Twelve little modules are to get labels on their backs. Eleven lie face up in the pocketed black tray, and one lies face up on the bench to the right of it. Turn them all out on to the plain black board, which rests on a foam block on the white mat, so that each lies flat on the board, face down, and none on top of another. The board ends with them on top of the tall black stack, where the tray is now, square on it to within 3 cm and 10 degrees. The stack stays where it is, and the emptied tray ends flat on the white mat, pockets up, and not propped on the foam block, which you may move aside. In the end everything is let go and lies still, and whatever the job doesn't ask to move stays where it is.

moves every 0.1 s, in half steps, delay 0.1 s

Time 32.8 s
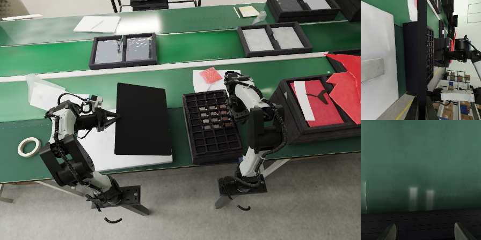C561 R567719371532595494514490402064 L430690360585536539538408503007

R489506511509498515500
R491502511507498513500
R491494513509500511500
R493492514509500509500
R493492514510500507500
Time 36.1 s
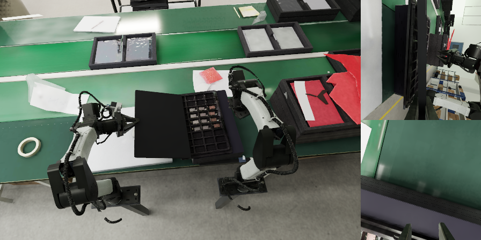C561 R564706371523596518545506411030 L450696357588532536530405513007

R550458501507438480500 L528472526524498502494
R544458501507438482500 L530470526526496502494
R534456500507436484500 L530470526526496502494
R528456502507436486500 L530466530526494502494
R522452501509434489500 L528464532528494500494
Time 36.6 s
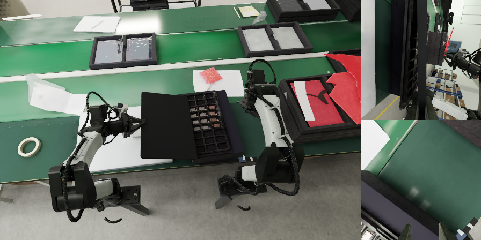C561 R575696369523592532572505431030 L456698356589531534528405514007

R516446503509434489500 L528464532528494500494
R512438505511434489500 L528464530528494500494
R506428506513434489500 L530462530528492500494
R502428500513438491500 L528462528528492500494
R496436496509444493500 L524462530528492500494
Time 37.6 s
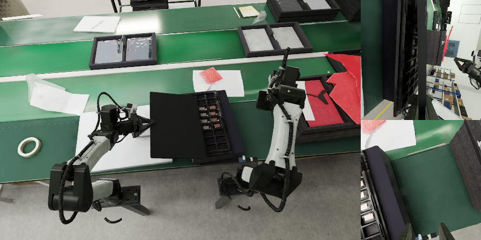C561 R582679366509587549598500482030 L465699357589529534526404513007

R492466503506478500500 L512460529528492500494
R492468503506480500500 L510460527528492498494
R492472503504480500500 L510462527528492498494
R492476503504480500500 L510462527528494498494
R494480506504484502500 L508460527528494500494
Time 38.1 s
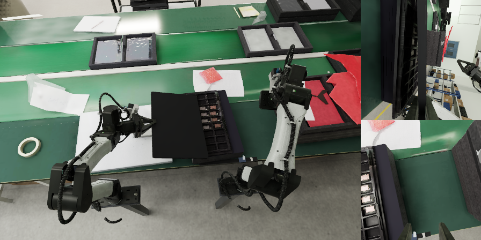C561 R582674365506585552600498492030 L467699357589529535526404513007

R493488508502490502500 L506460526528494500494
R493492510502492504500 L506460526526494500494
R493494512502494504500 L504460526526494500494
R493494514502496504500 L504460526526494500494
R495492514 L502460526526494500494
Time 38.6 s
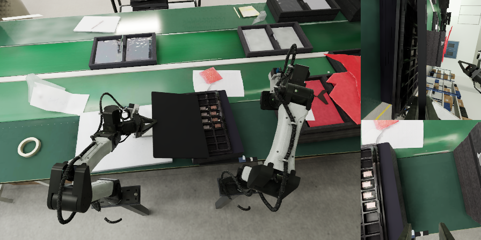C561 R581673365504585552600497496030 L468699357589529535526404513007

R497496512 L502460524526494498494
R497502510 L501462522524496498494
R498504506 L501466516520498497494
L499474510516500499494
L500480506512500499494
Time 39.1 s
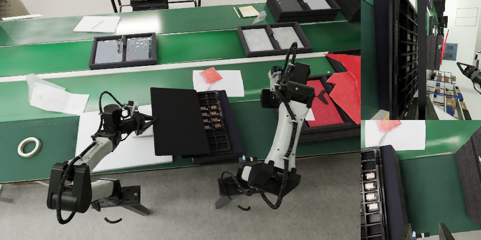C561 R581672366502585552600499497030 L468697360588526539526404507007

L500486504508500499494
L500490502
L500496502
hold
hold
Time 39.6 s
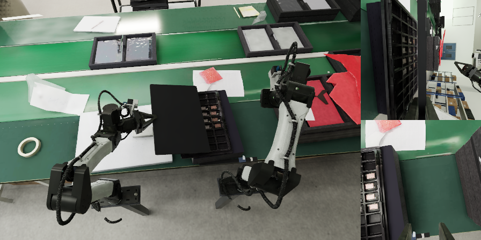C561 R581672366502585553600499497030 L468694361588524540525403502007

hold
L528494508500498502494
L555486514500496504494
L557484516
L560478528504492504494
L561482540502488506494
L547490543502486506494
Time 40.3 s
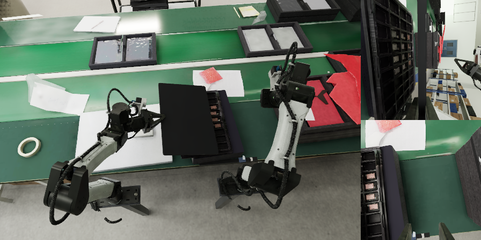C561 R581672366502585553600499497030 L479691360589525539527404501007

L558494536500488506494
L564500534499488508494
L578500537499488508494
L558502530500490506494
L552514532500490506494
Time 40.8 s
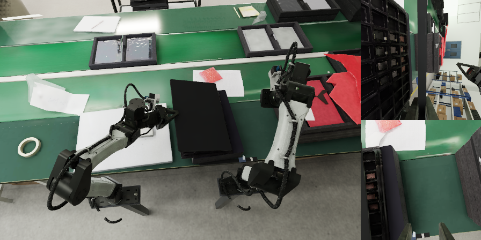C561 R581672366502585553600499497030 L493690362588528539530405501007

L558526532500488506494
L548524535502488506494
L536532526504492504494
L518538525506492502494
L510544527506492500494
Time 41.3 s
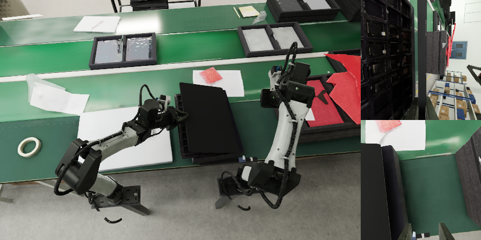C561 R581672366502585553600499497030 L502695363586533539535406504007

L505554522506492500494
L499556514504494502514
L495556508502494504500
L492556505499496510505
L488572503497496518495
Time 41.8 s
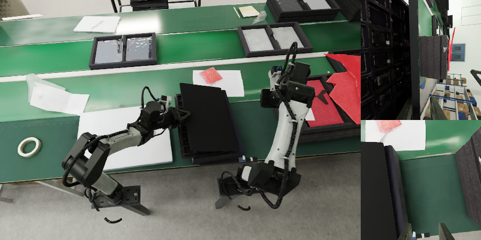C561 R581672366502585553600499497030 L503699367586530542533406501018

L484588501494496526500
L482602499492496532500
L480606497490494533505
L480612495487494537505
L472600492488496533500
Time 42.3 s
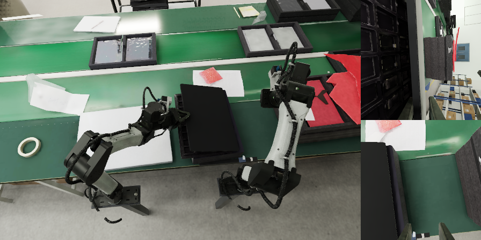C561 R581672366502585553600499497030 L503703368584534543538408499018

L463588489488496527500
L447574486489498521500
L433570481489498517500
L431558483488508503500
L441536478489522489500
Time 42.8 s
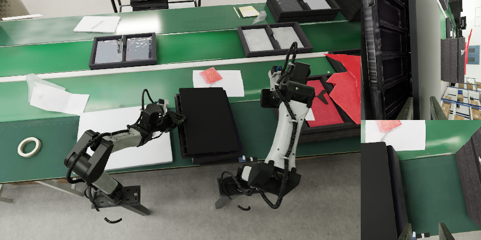C561 R581672366502585553600499497030 L497710368580541544545411502019

L457526477489534479500
L468528470490542475500
L476542464488548473500
L479554460484550473500
L479550458484548471500
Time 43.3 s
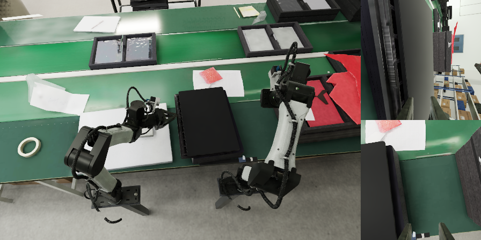C561 R581672366502585553600499497030 L488709370591527531530404498019

L479540460486548469500
L486528465531544484540
L494522472578538499540
L499514478618534508540
L501520484637528513528
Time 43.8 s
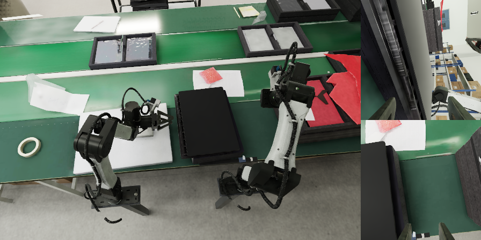C561 R581672366502585553600499497030 L485712366598514512516405475063

L499528488643526516518
L499532490647522516500
L497536492647522518500
L497536492649522518500
L497540492647522518500
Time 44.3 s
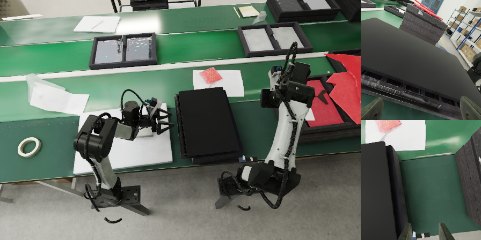C561 R581672366502585553600499497030 L485710366599511510514466407086

L497540492647520518500
L497540492645520518500
L497542492645520518500
L497544492645520520500
L497544492645520520500
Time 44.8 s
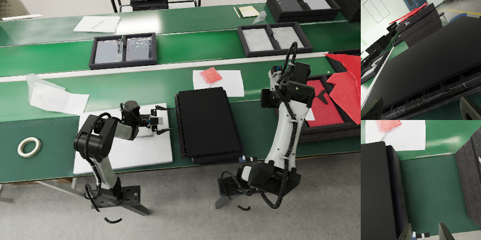C561 R581672366502585553600499497030 L485709365599510510502561420086

L497544490643520520500
L497546490641518519500
L515558493596518510500
L530572494552518503500
L546572497516518499500
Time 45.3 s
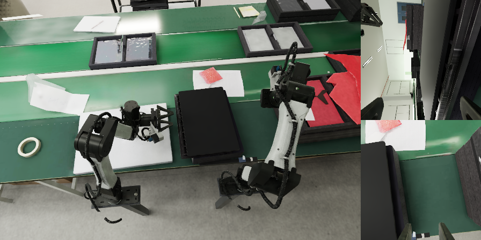C561 R581672366502585553600499497030 L486710366599509510491600497086

L551560491500518498500
L547540493494516498500
L534536494488512499500
L526542494482508503480
L523548491476506504480
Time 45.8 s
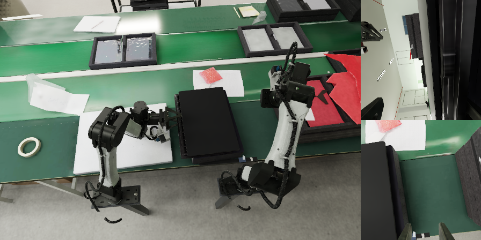C561 R581672366502585553600499497030 L495713367600504502496599512082

L521550491476504506489
L523546491478504507500
L522542493480502505500
L522544495480500505500
L518546497480498507500
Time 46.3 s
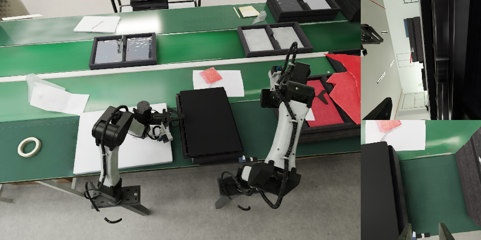C561 R581672366502585553600499497030 L498714367600503498497599510067

L512544499480498507500
L506542502482496507500
L504542504482496507500
L504544504482496507500
L504546504481496509500
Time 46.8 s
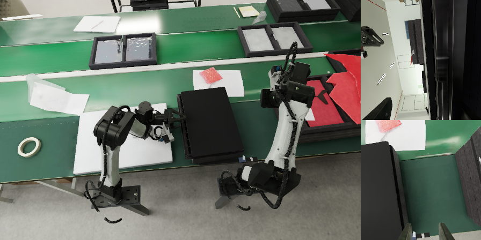C561 R581672366502585553600499497030 L500714366600503497498600509067

L502540502484496507500
L502530500485496507500
L500524500488498505500
L498520500490498505500
L498514498492500503500
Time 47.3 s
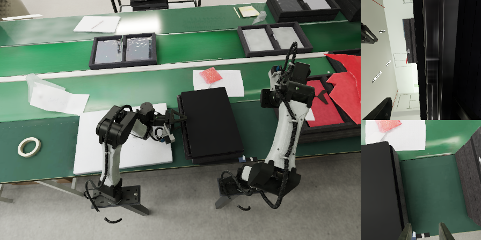C561 R581672366502585553600499497030 L501718367600505498495600504067

L498508498
L498504498
hold
hold
hold
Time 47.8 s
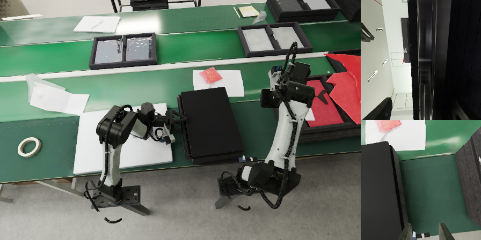C561 R581672366502585553600499497030 L501719366600506498494600501067

hold
L498498500502500500460
L498500500502498500460
L498498500502500500460
L500498500502500500473
L500498500502500500477
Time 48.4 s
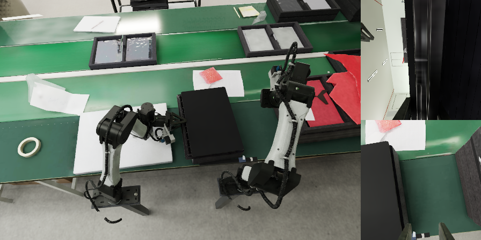C561 R581672366502585553600499497030 L501719366600506498494600501024

L500498500502500500478
L500498500502500500478
L490498497
L482498497
L478498495
L476498492
L472498492
L471498490
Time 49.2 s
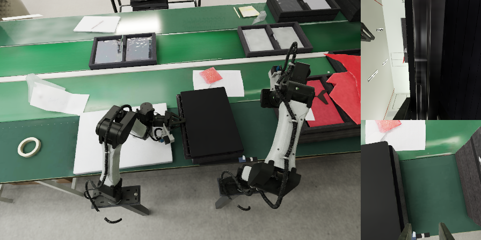C561 R581672366502585553600499497030 L499719367600506498494600501024

L469498490
L469498490
L476498492
L482498493
L486498493
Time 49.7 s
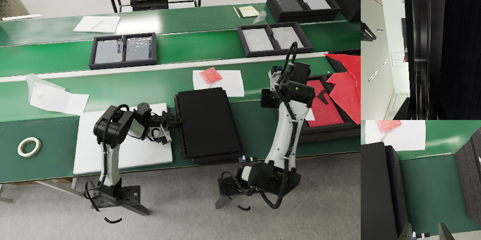C561 R581672366502585553600499497030 L496719366600506498494600501023

L486498493
L486498493
L488498493
L494498496
hold
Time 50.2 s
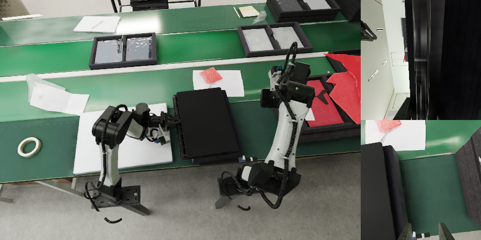C561 R581672366502585553600499497030 L495719366600506498494600501023

hold
hold
hold
L502498498502500498538
L502498498502500498538
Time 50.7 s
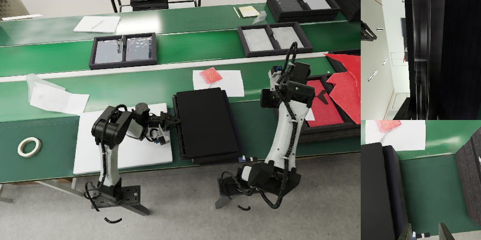C561 R581672366502585553600499497030 L495719366600506498494600501027

L502498498500500498529
L504494504
L504494504
L504494504
L510496505
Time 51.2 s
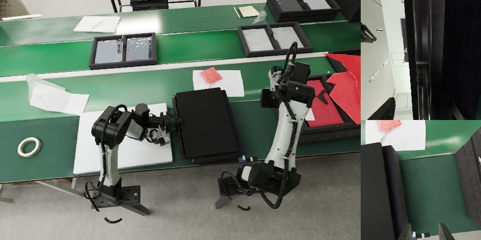C561 R581672366502585553600499497030 L494719365600506498494600503060

L516498505
L520502505
L524504508
L525504512
L523506514
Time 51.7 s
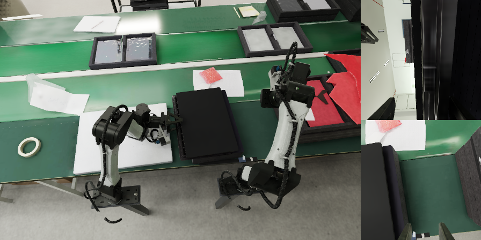C561 R581672366502585553600499497030 L496718364600505497495600502060

L515506515
L511508515
L509508513
L509506513
L509506513
L509506513
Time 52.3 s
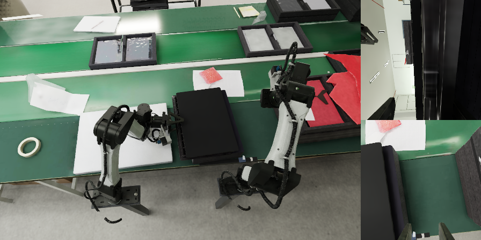C561 R581672366502585553600499497030 L497718365600505497495600502060

L507506511
L504504506
hold
hold
hold
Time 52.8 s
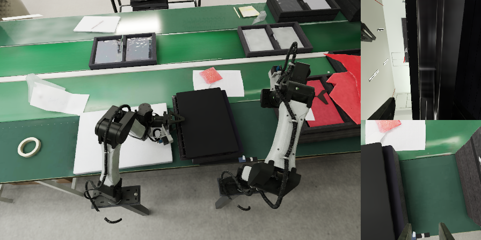C561 R581672366502585553600499497030 L498719366600505499495600502060

hold
hold
L500500500500500500460
L500500500500500500460
L500500500500500500460
L500500500500500500477
